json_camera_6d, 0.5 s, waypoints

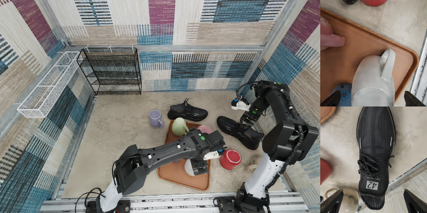R 477 80 770, 1 63 77, 70 -55 44, 92. L 176 267 676, 17 60 78, 16 77 -62, 92. Camera 799, -1 -63 -77
{"right": {"position": [0.477, 0.080, 0.770], "rotation": [-0.710, -0.540, 0.453, 0.704, -0.554, 0.443], "gripper": 0.092}, "left": {"position": [0.176, 0.267, 0.676], "rotation": [0.973, -0.229, -0.038, 0.157, 0.769, -0.620], "gripper": 0.092}}

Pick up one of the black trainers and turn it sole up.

{"right": {"position": [0.481, 0.111, 0.817], "rotation": [-0.710, -0.539, 0.453, 0.704, -0.569, 0.426], "gripper": 0.092}, "left": {"position": [0.167, 0.231, 0.643], "rotation": [0.971, -0.237, -0.028, 0.175, 0.785, -0.595], "gripper": 0.092}}
